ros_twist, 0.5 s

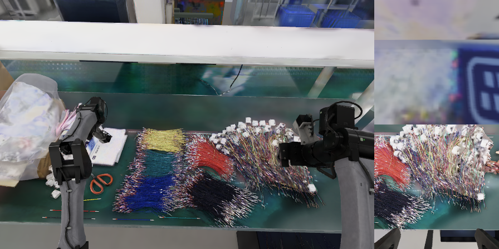R 276 -355 303, 46 -1 -89, -1 -100 1, 92. L 528 496 77, 10 68 -72, -99 8 -6, 20. Camera -70 -17 820, 68 0 -74, 2 -100 2

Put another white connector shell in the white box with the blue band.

right_twist: {linear: {x: 0.000, y: 0.000, z: 0.000}, angular: {x: 0.00, y: 0.00, z: 0.00}}
right_gripper: {position: 0.092}
left_twist: {linear: {x: 0.002, y: 0.012, z: -0.026}, angular: {x: -0.17, y: 0.00, z: 0.01}}
left_gripper: {position: 0.016}
